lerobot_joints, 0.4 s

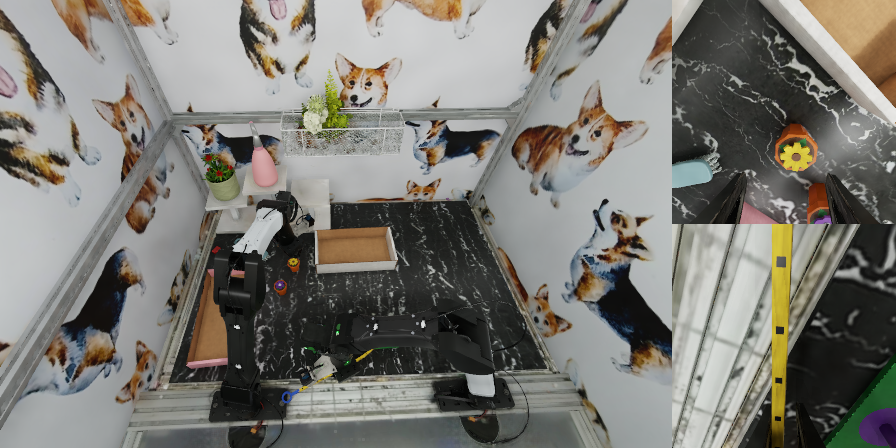R joints 75 114 80 -53 -6 -40, 73 63 32, -10 6 -99, 90 44 -6, 15. L joints -10 124 108 -67 5 36, 441 209 99, 13 -9 -99, -72 -69 -3, 55. Camera -121 78 895, 65 -3 -76, -4 -100 0
{"right_j1.pos": 75.4, "right_j2.pos": 114.4, "right_j3.pos": 80.1, "right_j4.pos": -53.4, "right_j5.pos": -6.0, "right_j6.pos": -39.7, "right_grip.pos": 17, "left_j1.pos": -10.1, "left_j2.pos": 123.6, "left_j3.pos": 108.3, "left_j4.pos": -66.8, "left_j5.pos": 4.5, "left_j6.pos": 35.6, "left_grip.pos": 60}

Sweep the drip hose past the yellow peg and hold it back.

{"right_j1.pos": 72.4, "right_j2.pos": 127.9, "right_j3.pos": 101.6, "right_j4.pos": -51.9, "right_j5.pos": -1.9, "right_j6.pos": -8.9, "right_grip.pos": 16, "left_j1.pos": -10.1, "left_j2.pos": 125.0, "left_j3.pos": 107.3, "left_j4.pos": -68.0, "left_j5.pos": 4.3, "left_j6.pos": 36.9, "left_grip.pos": 61}
